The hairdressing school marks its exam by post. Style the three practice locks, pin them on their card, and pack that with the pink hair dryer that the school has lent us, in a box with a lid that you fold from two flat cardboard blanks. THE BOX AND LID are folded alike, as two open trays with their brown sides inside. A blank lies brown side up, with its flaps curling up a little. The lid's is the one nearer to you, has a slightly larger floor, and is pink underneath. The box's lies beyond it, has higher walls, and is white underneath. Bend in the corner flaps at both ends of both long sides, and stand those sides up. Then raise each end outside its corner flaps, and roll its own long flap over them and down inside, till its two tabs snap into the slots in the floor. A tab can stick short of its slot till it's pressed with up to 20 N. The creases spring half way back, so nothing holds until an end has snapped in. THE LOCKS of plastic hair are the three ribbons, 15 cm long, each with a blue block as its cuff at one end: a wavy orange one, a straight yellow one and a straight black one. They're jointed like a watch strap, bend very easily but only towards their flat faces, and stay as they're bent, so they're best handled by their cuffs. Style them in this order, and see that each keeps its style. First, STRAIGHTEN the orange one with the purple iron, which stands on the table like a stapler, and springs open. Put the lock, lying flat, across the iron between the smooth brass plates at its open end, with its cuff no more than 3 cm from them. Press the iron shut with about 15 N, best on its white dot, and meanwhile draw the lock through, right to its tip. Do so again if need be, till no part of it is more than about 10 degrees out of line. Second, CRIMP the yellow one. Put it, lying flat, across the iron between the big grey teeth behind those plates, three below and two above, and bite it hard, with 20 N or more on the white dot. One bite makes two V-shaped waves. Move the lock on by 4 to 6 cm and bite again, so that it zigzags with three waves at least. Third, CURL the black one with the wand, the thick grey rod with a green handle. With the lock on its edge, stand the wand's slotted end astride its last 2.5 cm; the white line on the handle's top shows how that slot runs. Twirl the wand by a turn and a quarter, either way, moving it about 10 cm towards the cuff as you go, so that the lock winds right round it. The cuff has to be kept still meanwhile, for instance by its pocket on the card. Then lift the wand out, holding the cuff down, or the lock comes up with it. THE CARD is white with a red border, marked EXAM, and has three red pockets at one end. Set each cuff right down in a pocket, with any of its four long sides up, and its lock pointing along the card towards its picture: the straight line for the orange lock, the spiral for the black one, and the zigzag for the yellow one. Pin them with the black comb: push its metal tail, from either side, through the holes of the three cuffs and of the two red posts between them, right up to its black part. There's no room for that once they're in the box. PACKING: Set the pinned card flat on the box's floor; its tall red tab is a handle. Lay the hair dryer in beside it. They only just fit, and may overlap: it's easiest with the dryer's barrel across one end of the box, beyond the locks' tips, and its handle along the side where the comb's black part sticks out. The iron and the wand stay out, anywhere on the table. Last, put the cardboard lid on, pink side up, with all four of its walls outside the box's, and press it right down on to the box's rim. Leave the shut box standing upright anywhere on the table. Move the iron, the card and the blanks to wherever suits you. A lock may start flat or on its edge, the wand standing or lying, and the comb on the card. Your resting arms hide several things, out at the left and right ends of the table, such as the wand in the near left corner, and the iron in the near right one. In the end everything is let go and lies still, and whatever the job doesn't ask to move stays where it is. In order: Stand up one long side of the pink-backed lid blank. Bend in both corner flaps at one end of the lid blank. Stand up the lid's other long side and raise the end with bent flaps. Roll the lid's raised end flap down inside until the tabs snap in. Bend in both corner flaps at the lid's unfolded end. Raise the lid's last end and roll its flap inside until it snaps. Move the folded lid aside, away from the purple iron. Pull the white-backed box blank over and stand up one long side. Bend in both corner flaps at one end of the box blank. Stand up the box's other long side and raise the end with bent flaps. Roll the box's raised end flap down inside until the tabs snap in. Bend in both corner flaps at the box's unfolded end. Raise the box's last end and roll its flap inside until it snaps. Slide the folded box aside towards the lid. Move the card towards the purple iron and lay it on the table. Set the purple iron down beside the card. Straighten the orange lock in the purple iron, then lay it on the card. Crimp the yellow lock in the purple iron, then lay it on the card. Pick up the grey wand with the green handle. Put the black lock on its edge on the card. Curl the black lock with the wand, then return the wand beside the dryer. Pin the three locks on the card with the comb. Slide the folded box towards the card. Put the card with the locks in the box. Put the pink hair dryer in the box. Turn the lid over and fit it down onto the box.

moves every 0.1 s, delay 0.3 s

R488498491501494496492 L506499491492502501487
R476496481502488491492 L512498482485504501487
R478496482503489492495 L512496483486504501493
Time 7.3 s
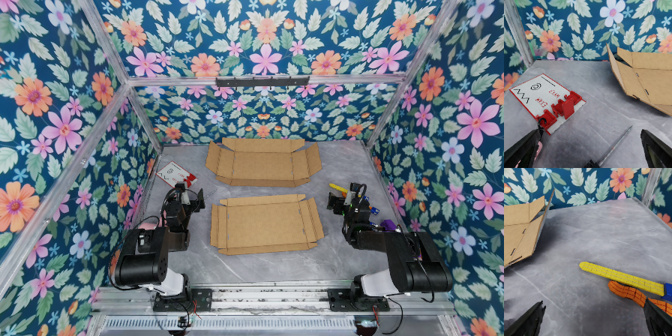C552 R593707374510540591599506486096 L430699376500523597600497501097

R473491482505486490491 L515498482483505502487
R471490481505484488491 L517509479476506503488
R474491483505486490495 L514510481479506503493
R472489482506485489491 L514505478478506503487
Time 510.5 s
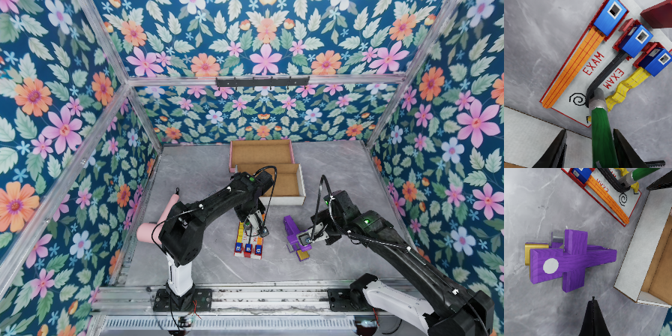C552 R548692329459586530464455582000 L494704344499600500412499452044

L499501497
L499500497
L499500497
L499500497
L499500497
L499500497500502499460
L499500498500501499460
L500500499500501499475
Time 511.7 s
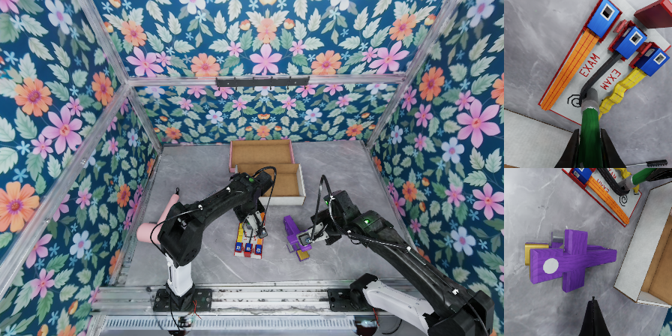C552 R548692329459586530464455582000 L494705343499600500411499454020

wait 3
L501500499500492499490
L501500498500484499490
L500500497500477499490
L500500497500473499490
L501500496500471499490
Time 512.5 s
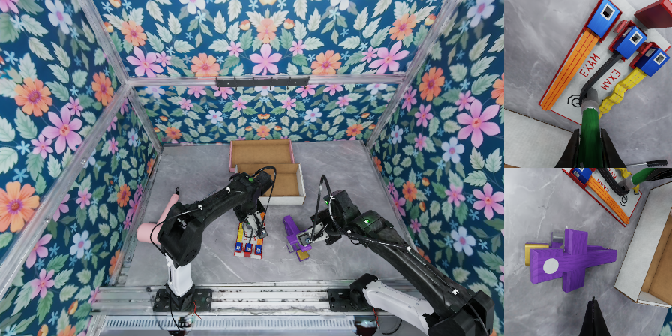C552 R548692329459586530464455582000 L494705343499600500413500450020

L502500496499470499490
L502500496499469499490
L502500496499469499490
L501500496500469499490
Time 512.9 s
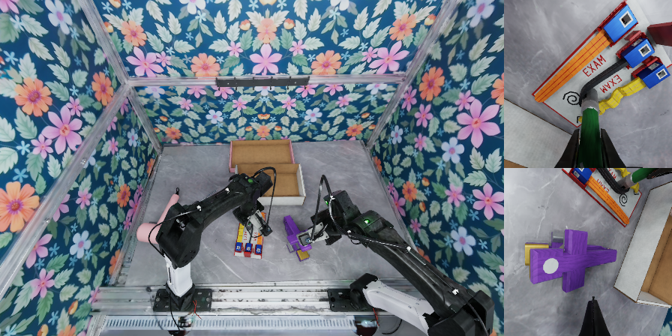C552 R548692329459586530464455582000 L493705343499600500428500431020

L501500496500469499490
L501500496500469499490
L502500496499469499490
L502500496500469499490
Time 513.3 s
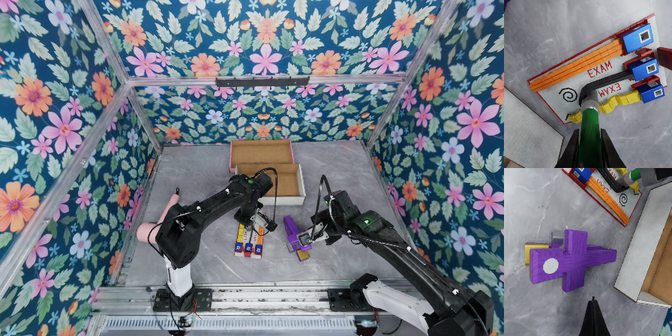C552 R548692329459586530464455582000 L493705342500600500453500412020

L502500496500469499490
L501501496500469499490
L501500496500469499490
L501501496499469499490
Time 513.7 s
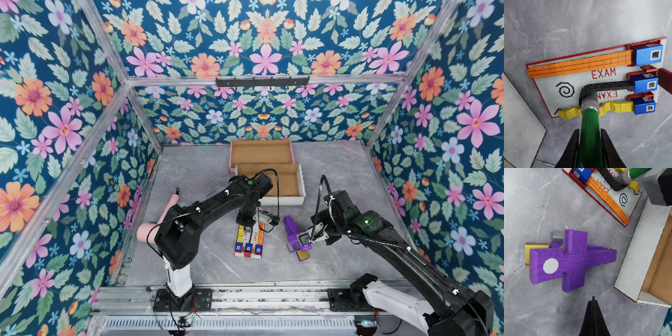C552 R548692329459586530464455582000 L493705341500600500476500403020

L501501496499469499490
L501501496499469499490
L501501496500469499490
L502501495500469499490
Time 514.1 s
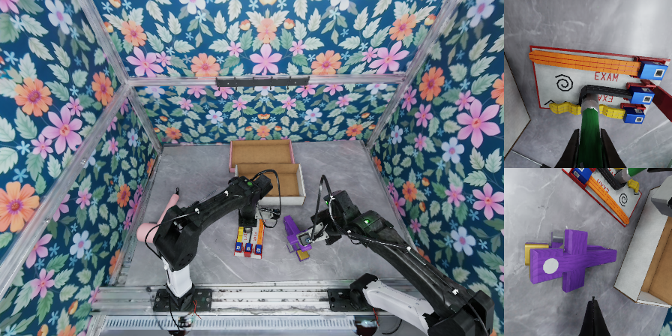C552 R548692329459586530464455582000 L493705340500600500507500400020

L502501495500469499490
L502501496499469499490
L501501496499469499490
L501501496499469499490
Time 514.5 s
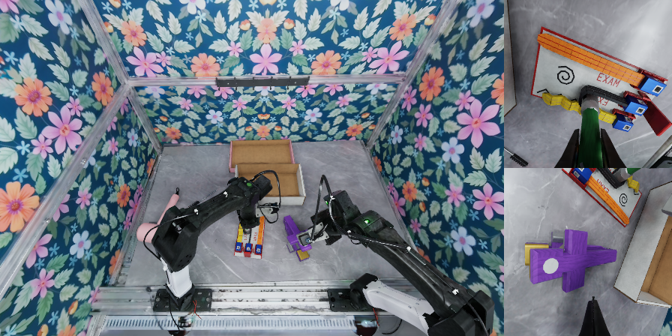C552 R548692329459586530464455582000 L492705339500600501535500406020

L501501495499469499490
L501501495499469499490
L502501495499469499490
L502501495499469499490
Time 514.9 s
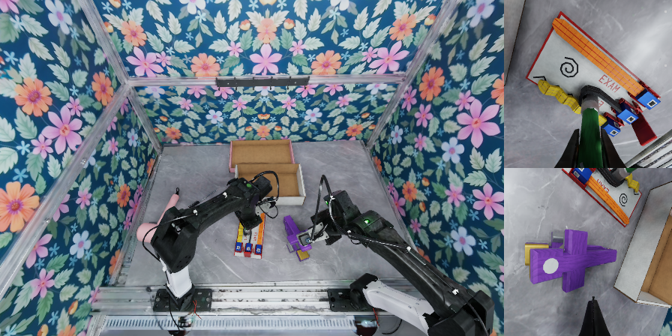C552 R548692329459586530464455582000 L492705339500600500557500418020

L502501495500469499490
L502501495500469499490
L502501495500469499490
L501501496499469500490
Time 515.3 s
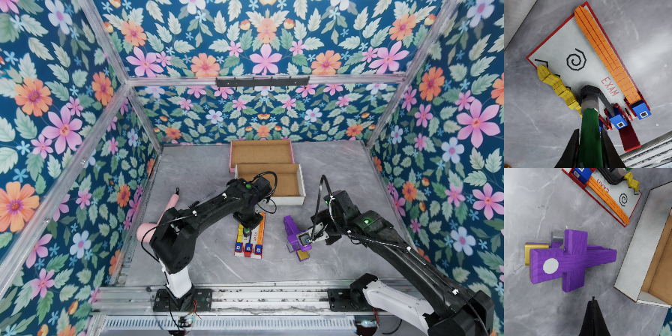C552 R548692329459586530464455582000 L492705338500600500580500440020

L501501496499469500490
L501501496499469500490
L500501495500469500490
L500501495500469500490
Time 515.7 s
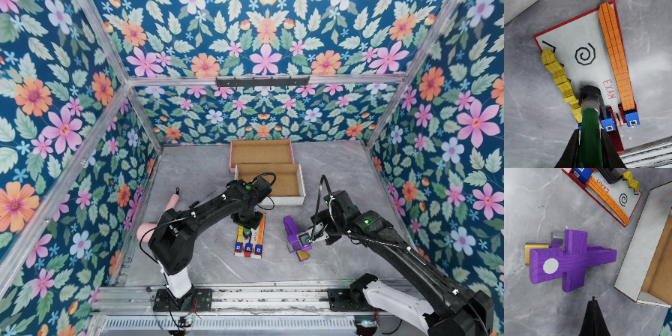C552 R548692329459586530464455582000 L491705337500600500592500461020

L500501495500469500490
L500501496500469500490
L500501496500469500490
L500501496500469500490
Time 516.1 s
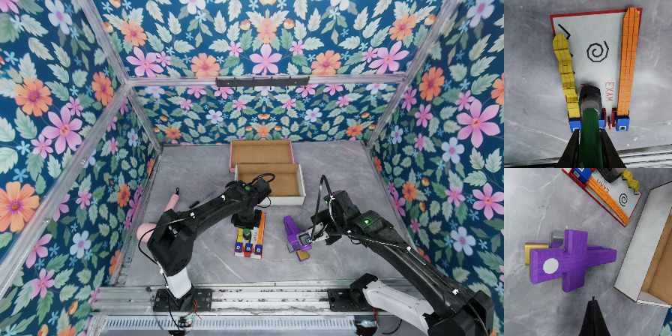C552 R548692329459586530464455582000 L491705336500600500599500488020

L501501496500470500490
L501501496500470500490
L501501496501469499490
L502501496501469499490
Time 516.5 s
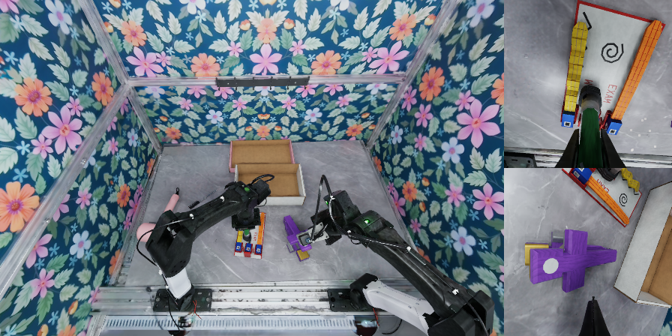C552 R548692329459586530464455582000 L490705335500600500599500516020

L502501496501469499490
L503501497500469499490
L502501497500469499490
L503501498500483500490
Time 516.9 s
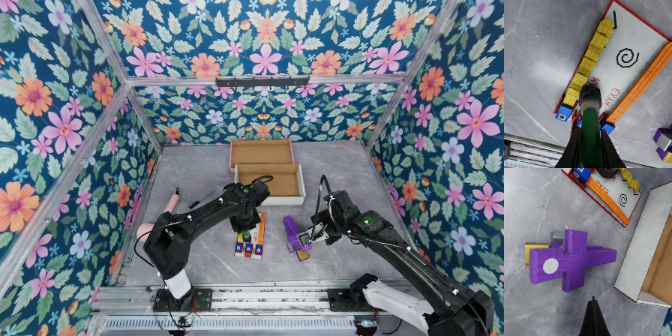C552 R548692329459586530464455582000 L490705333500600500589500546020

L503501499501497500490
L503501500501511500490
L503501500501520500490
L502501500501518500490
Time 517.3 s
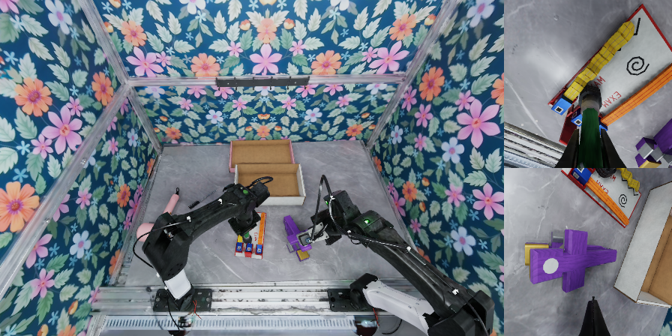C552 R548692329459586530464455582000 L490705332500600499580500559020

L502501500501513500490
L502501500501507501490
L502501500501504501490
L502501500
